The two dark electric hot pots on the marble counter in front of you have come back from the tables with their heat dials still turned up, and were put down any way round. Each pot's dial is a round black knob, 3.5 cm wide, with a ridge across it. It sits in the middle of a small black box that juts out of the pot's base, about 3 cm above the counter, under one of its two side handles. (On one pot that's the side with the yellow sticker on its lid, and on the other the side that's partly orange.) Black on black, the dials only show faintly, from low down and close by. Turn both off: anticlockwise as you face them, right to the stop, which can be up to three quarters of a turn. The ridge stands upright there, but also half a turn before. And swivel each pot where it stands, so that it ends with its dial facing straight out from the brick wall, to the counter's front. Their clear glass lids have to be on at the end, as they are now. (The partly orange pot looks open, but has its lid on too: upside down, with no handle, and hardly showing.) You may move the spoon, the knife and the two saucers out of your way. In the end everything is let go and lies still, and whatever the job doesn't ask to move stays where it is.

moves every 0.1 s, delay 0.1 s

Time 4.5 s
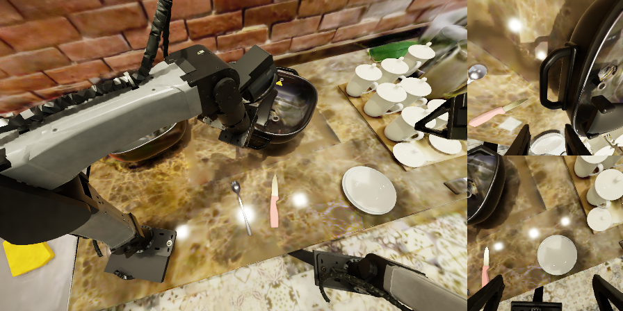C564 R597568292503589545599502488093 L506599309520595523538471588036

hold
hold
hold
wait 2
L499514504500502500500
L499527507
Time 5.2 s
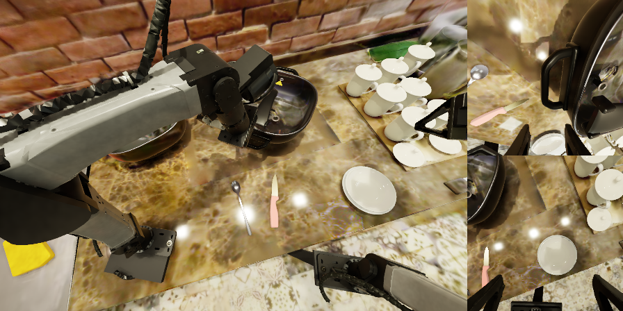C564 R597568292503589545599502488093 L505599309520596522539472588036

L499527506500503500500
L503526508500503499500
L507522512501502497500
L507524512501502498500
L505524510
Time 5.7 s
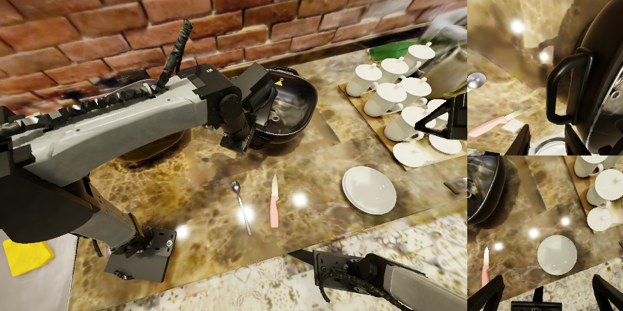C564 R597568292503589545599502488093 L506608310519596521540473587036

L505520508
L504516508
L503514507
L502515506
L501515506
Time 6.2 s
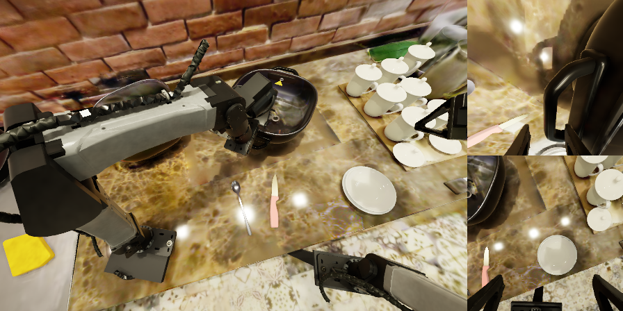C564 R597568292503589545599502488093 L508614311519596521541472587036

L501515506
L500513505
L499510505
L498508504
L498507503
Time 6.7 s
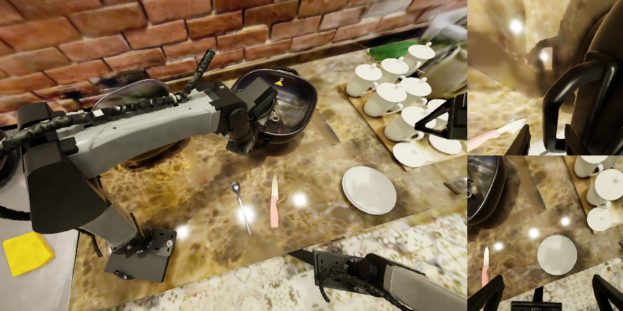C564 R597568292503589545599502488093 L508617312520596522541472587036

L498507503
L498507502
L498506502
L499503501
hold
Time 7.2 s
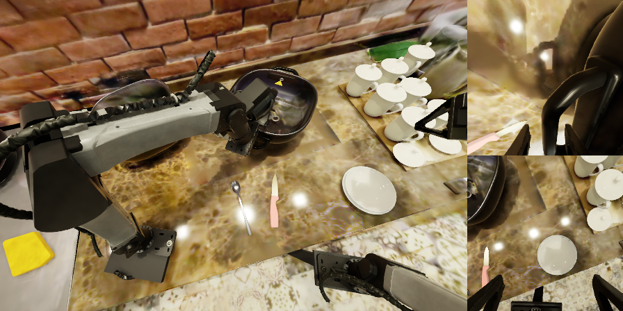C564 R597568292503589545599502488093 L508618313520596521541472587036

hold
hold
hold
hold
L499500500500499500463
L500500500500499500463
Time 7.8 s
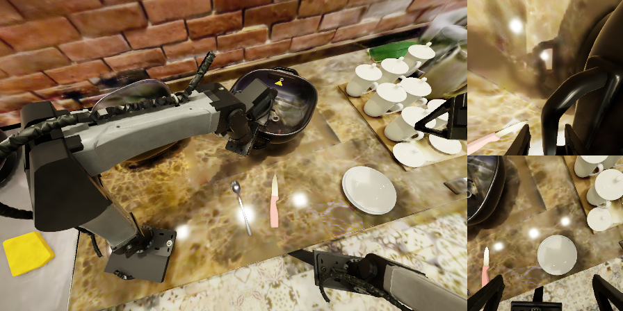C564 R597568292503589545599502488093 L508618313520596521542472586026

L499500500500500500485
L499500499500500500486
L499500499499500500486
L499500499499500500486
L495500500499504500490
L492499502500508500490
L487497505500514500490
L483497507500519500490
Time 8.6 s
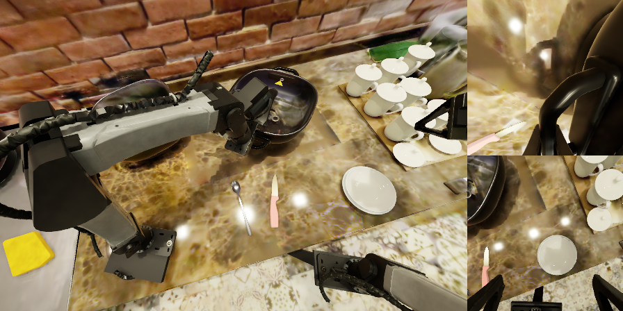C564 R597568292503589545599502488093 L507618314521596521543472586014

L479496511500523500490
L477496514501526500490
L476496517502528500490
L476496518502529500490
L478495521502529500490
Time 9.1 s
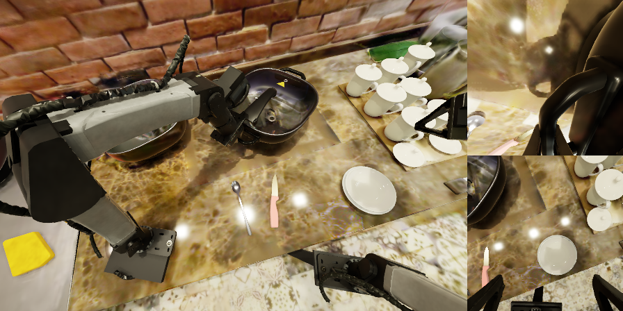C564 R597568292503589545599502488093 L498618320526596514560473575014

L480495523503529500490
L484495526503530499490
L486495527503530499490
L488496529503531499490
L489496529504531499490
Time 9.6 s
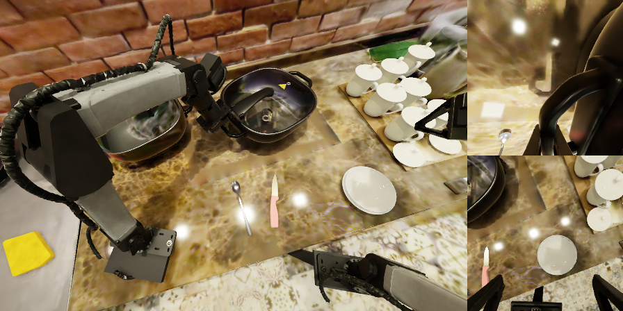C564 R597568292503589545599502488093 L487618330528596505578474557014

L495496519504525499490
L498496517504524499490
L499497517504523498490
L500497519504523498490
L502497513504519498490
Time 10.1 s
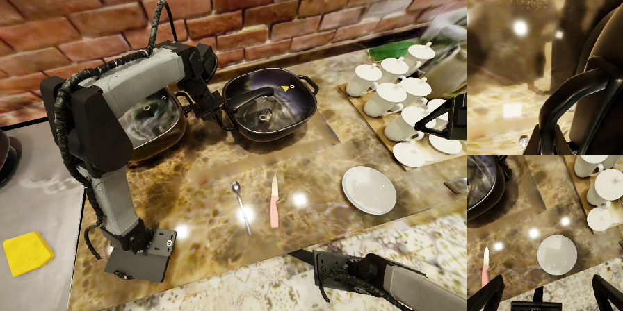C564 R597568292503589545599502488093 L483618340529596499588474539014

L503498511503517498490
L504498511503516498490
L505498511503516498490
L505498510503515498490
L505498509503514498490
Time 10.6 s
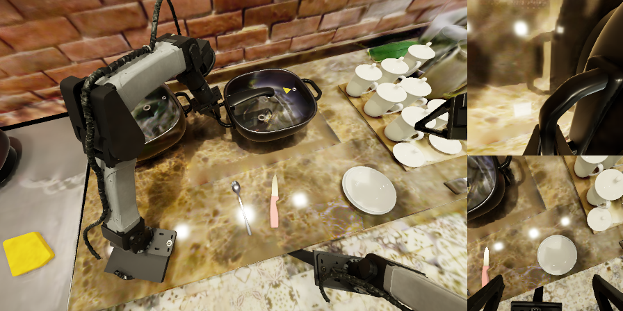C564 R597568292503589545599502488093 L481618344529596495592473528014

L505499509503514498490
L505499509503514498490
L505499506503512498490
L506499504503510498490
L506499502503509498490
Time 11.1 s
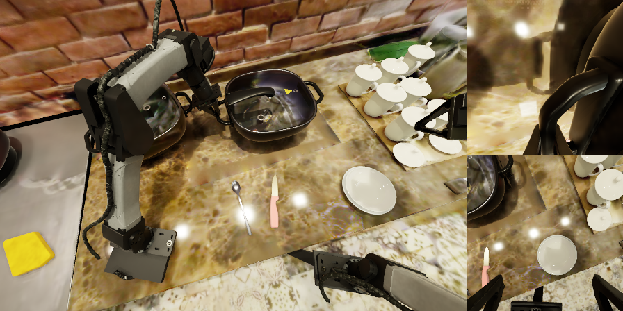C564 R597568292503589545599502488093 L481618347529596493594473522014

L507499503504508498490
L507499503504508498490
L507499503504508498490
L506499503503508498490
L504499502503507498490
L504499501502506499490
L504499500502505499490
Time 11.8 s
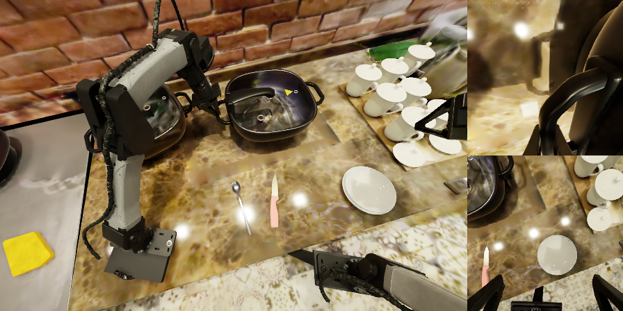C564 R597568292503589545599502488093 L480618348529595493594472519014

L504499499502505499490
L504499499502504499490
L504499499501503499490
L504499498
L503499498
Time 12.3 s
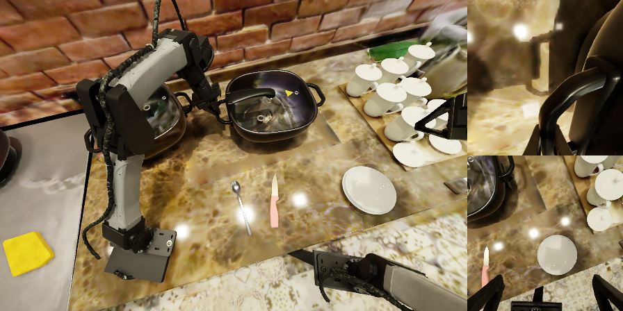C564 R597568292503589545599502488093 L481618349530595494594471517014

L503499498
L503499498
L503499497
L503499497
L503500497
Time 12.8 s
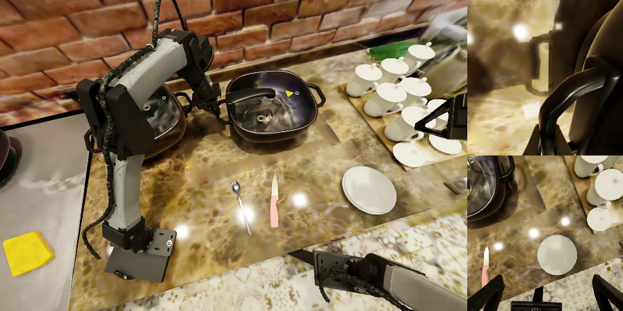C564 R597568292503589545599502488093 L481618349530595494594471516014

L502500497
L502500497
L502499497
L502499497500500500520
L502499497500500500520
L502499497499499500517
L496495501499493501500
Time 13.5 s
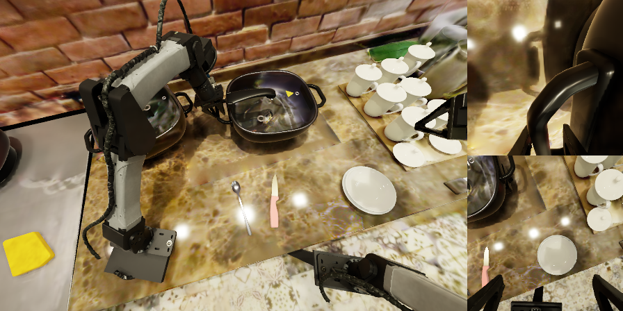C564 R597568292503589545599502488093 L483620347530595493595470507033

L493494504498491500500
L494494504498491500500
L490482504499491500500
L487471505499493501500
L484463503501494500500
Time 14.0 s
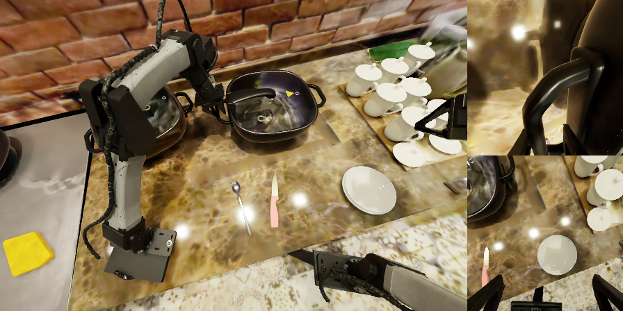C564 R597568292503589545599502488093 L483617348531595494595470509033

L484463501501495500500
L475475498500494502500
L468474501502494503500
L466476504504493503500
L460475500505493504500
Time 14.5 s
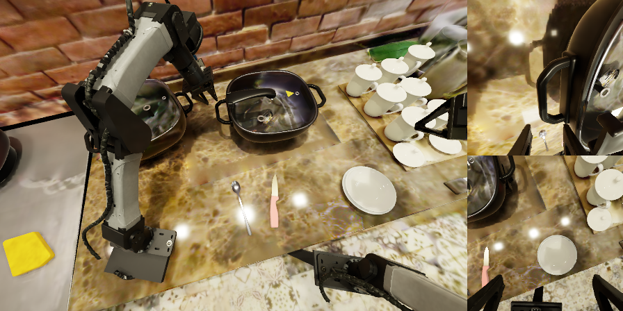C564 R597568292503589545599502488093 L476604351533594501593467514033

L456476495505494505500
L453479490503495507500
L464487495503497506500
L464493493501497506500
L461497489499497506500
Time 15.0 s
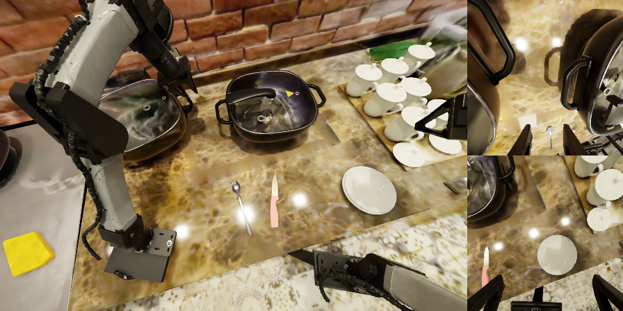C564 R597568292503589545599502488093 L462596350530595508593469520033

L454495487500496507500
L463493491501497506500
L463492490502497506500
L462494489502498505500
L456496485501497505500
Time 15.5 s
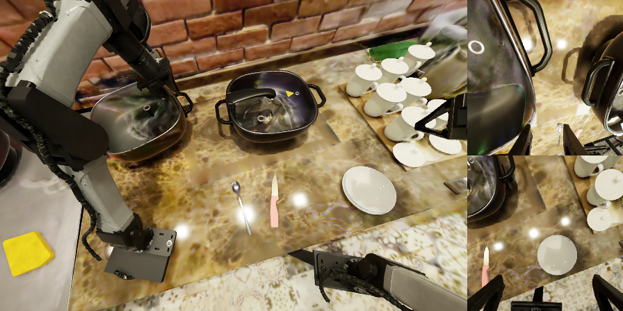C564 R597568292503589545599502488093 L449594346526596508593473525033

L463495491502498505500
R497505514499498501487 L464495491502498505500
R494509527499497501487 L463496490502499505500
R493513540499496502493 L457498486501498505500
R494506533501497501500 L464497490502498505500
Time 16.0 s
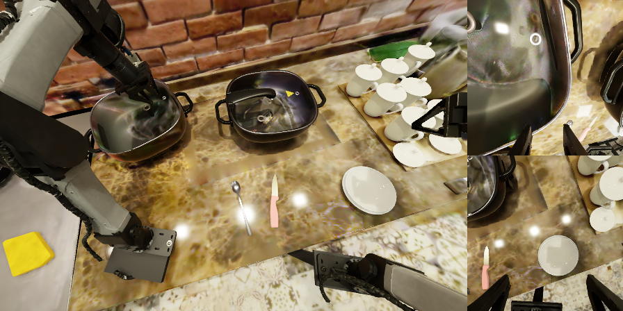C564 R596571296501591542600503491081 L435592341524597509592475529033

R495502534503498501487 L464497490502498505500
R493501536504498501487 L464498489502499505500
R490504544504496501493 L457499487502499505500
R492505535503497501500 L464499490502498504500
R492506535502498501487 L464499491503499505500
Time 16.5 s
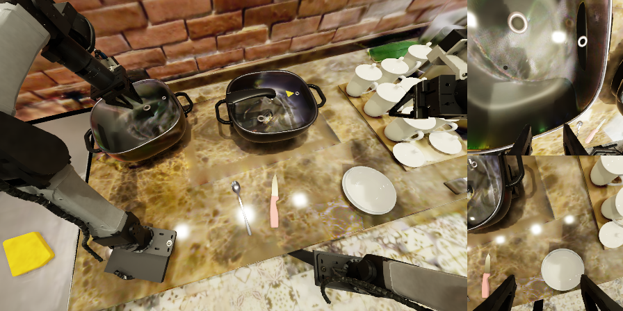C564 R593576309497592540600504497068 L420591337521597511591476533033

R490505536503498501487 L464499490503499505500
R488507543503497501493 L457500488502499505500
R490506533503498501500 L464500491502498505500
R491508533502498501487 L464501490502499505500
R490507535503498501487 L464502489502499505500
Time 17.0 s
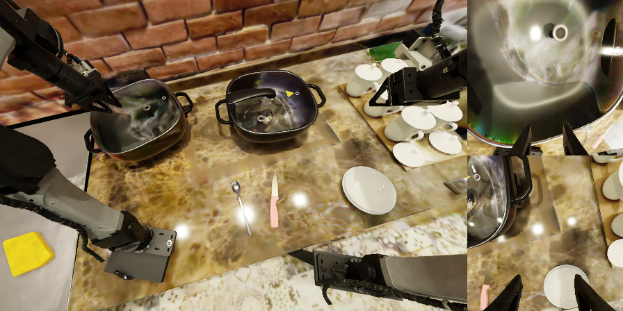C564 R590582321495592538600505501053 L405591333518597515590477537033

R488509543503497501493 L458501488502499506500
R490508533502498501500 L465500490501498505500
R490510533502498502490 L465502490501499506500
R489509534502498502490 L464504489501499506500
R487510542503497503495 L458505488500498506500
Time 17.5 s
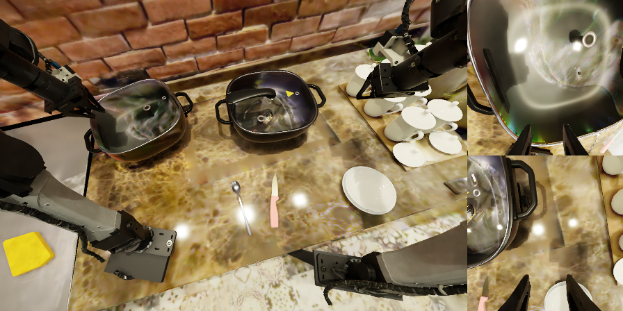C564 R587587333493592538600506505037 L393591330515597517590479539033

R488509533502497503500 L465505489500497505500
R488512531502496503500 L465509489498497505500
R487512532502496504500 L464513490498497505500
R485513537503495504500 L461516488497497505500
R485513531502495504500 L465517489496497505500
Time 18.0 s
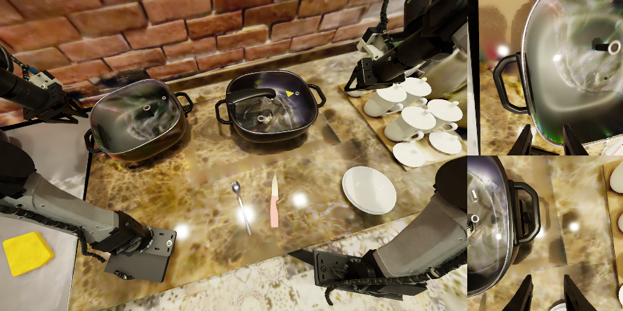C564 R585592346490592539599507508034 L380592325510598520588482544033

R486514524501495503500 L472522491494497504500
R488511520501495503500 L479525494494498503500
R489510518502495502500 L481527494494498502500
R489511515501496502500 L480525493494497502500
R489511512500496502500 L482522494494497502500
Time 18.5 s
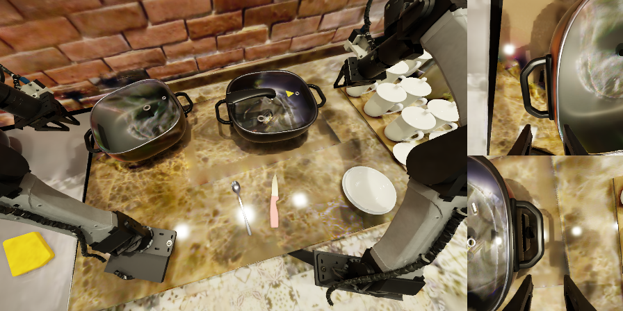C564 R583598355487591539599509512034 L372596322507598517587486548033

R490508513501496502500 L485520496495498502500
R490506511502496502500 L487519496495498502500
R491507509501497502500 L487518495495498502500
R491507510501497503500 L487518495495498501500
R490508511501497503500 L487519494495498501500
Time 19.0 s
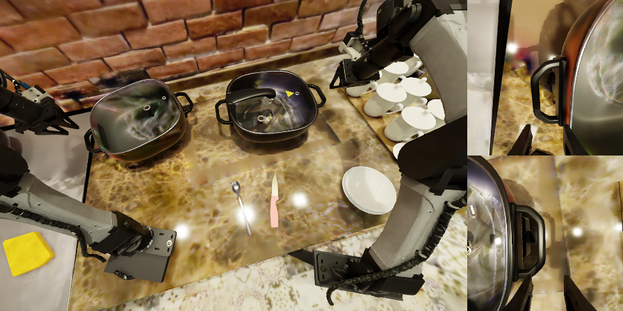C564 R582600358486591539599509513034 L368599321505599516586488550033

R491507509501497502500 L489517495495498501500
R492504506501497502500 L492515496495499501500
R492501505502497502500 L493513497496499501500
R493500505502497502500 L494512497496499500500
R493501505501498502500 L494512497496499500500
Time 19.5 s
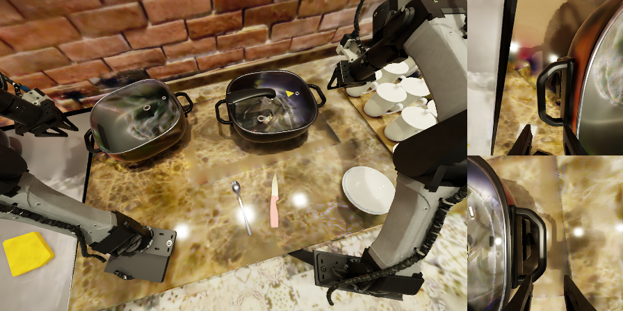C564 R581602359485591539598510514034 L367601320504599515585489551033

R493501504 L494512497496499500500
R494501504 L495511498497499500500
R495502501 L497507498
R498501500 L498502499
hold
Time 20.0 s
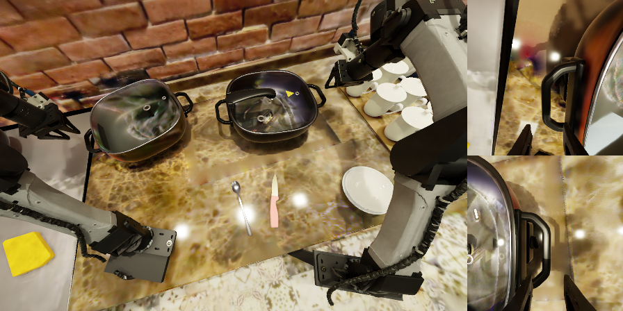C564 R579602360483590539598511516034 L366604319504599512585490552033

hold
hold
hold
hold
R499506502 L504507496
R497512505 L507515491
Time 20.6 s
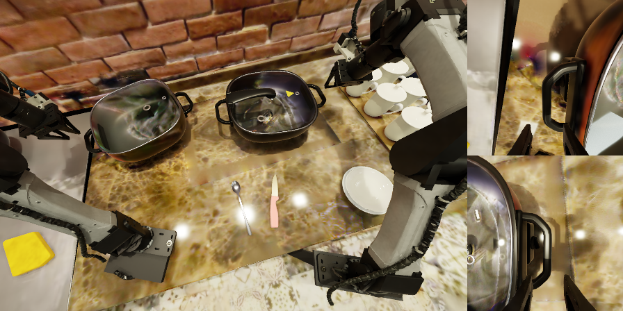C564 R579602361483590539598512516034 L365604319504599512585490552033

R495521510 L507523492
R494525513 L504517498502500502500
R494526514 L498509505505501505500
R496524512 L497504507505500505500
R498520510 L499502506505500504500
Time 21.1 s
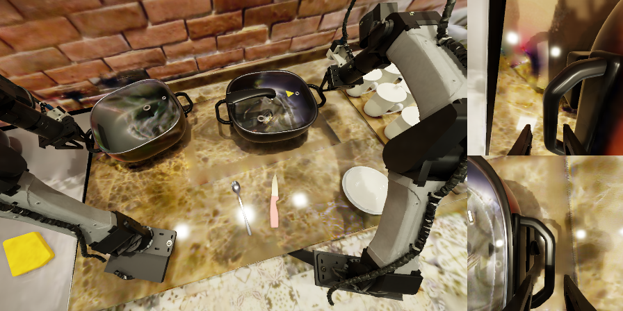C564 R577609363482591538598512518034 L367616317507599508584490552033

R499516509 L500500505504501504500
R499514508 L501500504504501503500
R498514507 L502499504503500503500
R498514506 L502499504503500503500
R499514506 L503499503503500502500
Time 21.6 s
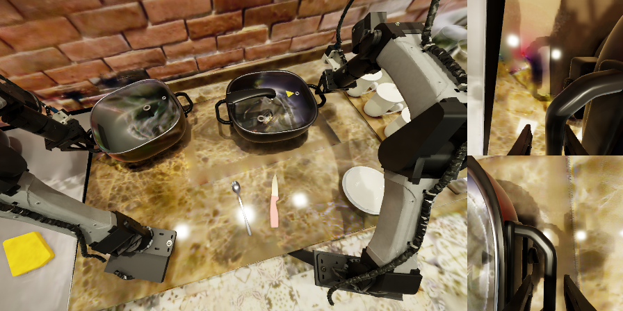C564 R576613366482590539598512518034 L367619317506599510585490552033

R499514506 L503500503502500502500
R500512504 L503497502
R500508503 L503495502
R501505502 L503494502
R501505501 L504494501
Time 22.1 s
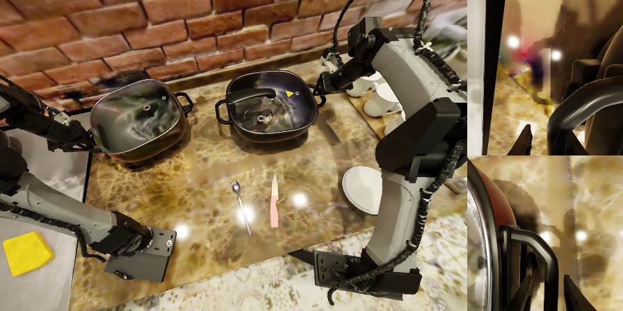C564 R576616367482590539598512518034 L366621318505599510585490552033

R501505501 L504494501
R501505501 L504494501
R501504501 L504494501
R501502501 L503494501
L501495501
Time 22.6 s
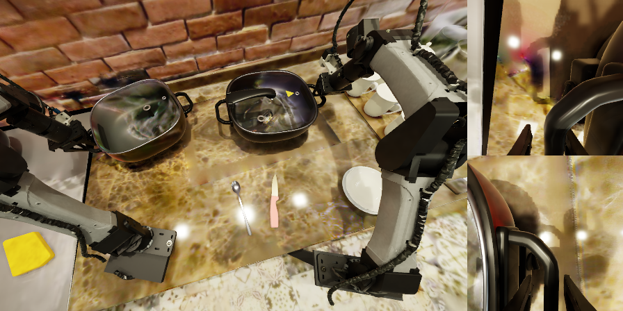C564 R576617367482590539598512517034 L367621318505599510585491552033

L500497500
hold
hold
hold
R500500499500499500466 L500501500500500500466
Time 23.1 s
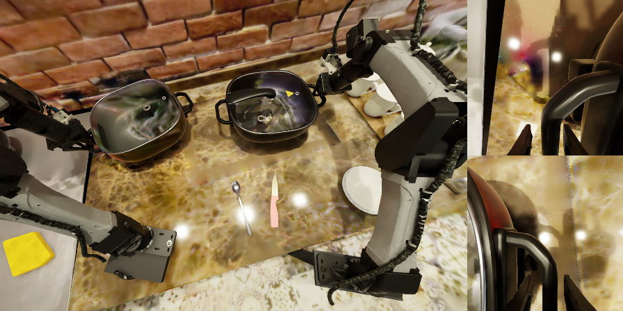C564 R576617367483590539598512516034 L367619318504599511585491552033

R500500499500499500466 L500501500500500500466
R500500499500499500486 L500501500500500500486
R498499499500499500487 L499501499500501500487
R498500499500499500487 L499501499500501500487
R498500499500499500487
R500499496500502500490 L502499495500497500490
R502499492500505500490 L504498491500493500490
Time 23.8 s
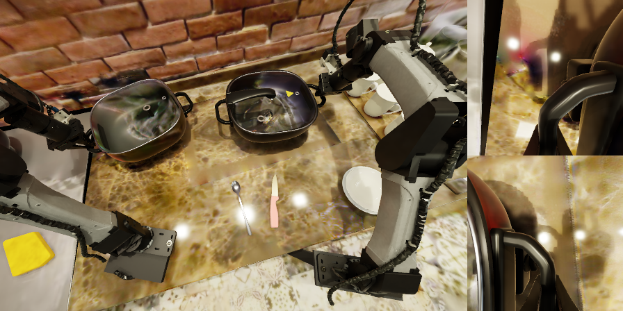C564 R576617367484590539598511516014 L368619318504599512585490552013

R504498484500511500490 L505498489499490500490
R507497475498517500490 L506498489499489500490
R507496468498521500490 L505497489499488499490
R506495465497524501490 L506497488499487499490
R505495462497526501490 L506497488499486499490
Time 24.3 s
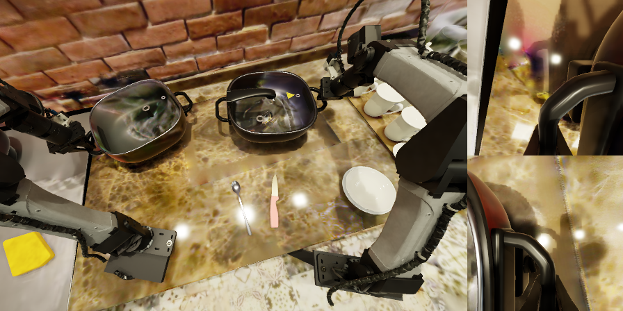C564 R577617361489589543599510504013 L369620315502599513582491557013

R504495461497527501490 L506497488499485499490
R502495460498528501490 L507498487499484498490
R501495460498529501490 L507498487499483498490
R499494461499529502490 L508498487499483499490
R498494462499530502490 L509498487499482499490
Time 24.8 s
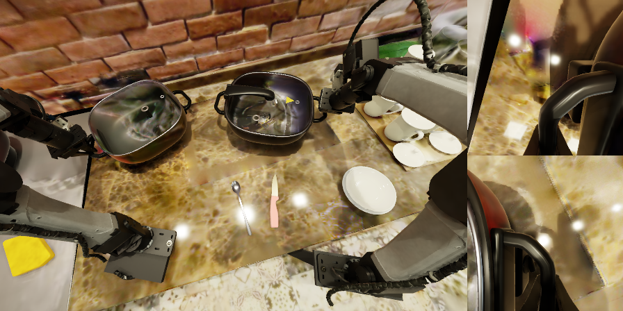C564 R576617348501590544597509479013 L372620311500599513576491564013

R496494462499530502490 L509498487500482499490
R494494463499530502490 L509498488500482498490
R492494463500531502490 L509498489500482498490
R491494463500531502490 L509498490500483498490
R489494464501531502490 L510498490500482498490
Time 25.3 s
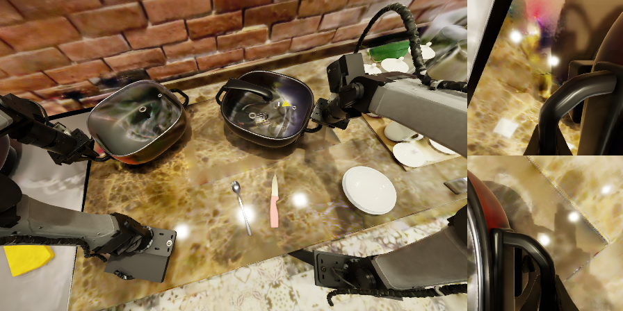C564 R571617335514590542588508454013 L376620307498599512568492573013

R488493465501531502490 L511498490500482498490
R487493466501531502490 L511499491500482498490
R486493467501532502490 L511499491500482498490
R484493468501532502490 L511500491501482498490
R483493468502532502490 L512500492501482498490
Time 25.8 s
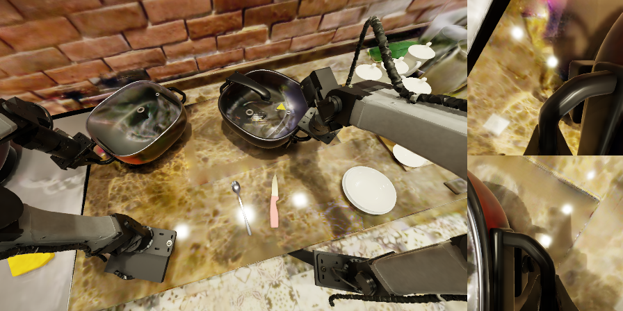C564 R563617324525590536572507431013 L380620303497599512559493581013

R481494471502532503490 L508500494501485498490
R479494474502532502490 L505500498500488498490
R487494484502525502490 L502500500500491498490
R488494488502524502490 L501500501500491498490
R490494489502523502490 L500500500500491498490
